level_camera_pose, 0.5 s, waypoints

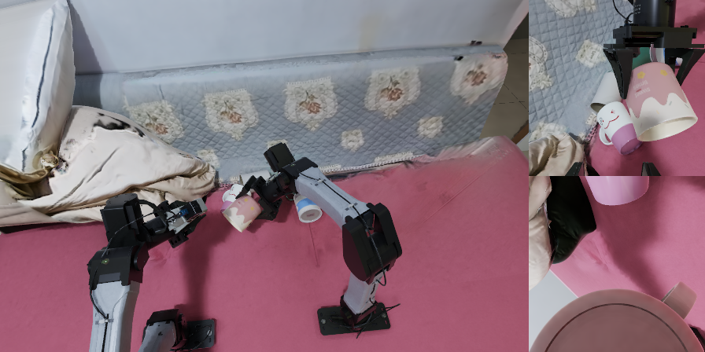R -70 749 410, -73 68 -10, 63 59 -51, 83. L -183 620 328, 60 45 66, 49 45 -75, 35. Camera 952, -2 82 57, 100 3 0
R483687352427568490563559449083 L454655332560545566549545425035

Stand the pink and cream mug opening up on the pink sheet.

R480676347418551474552548429042 L455655331560544566550544425034
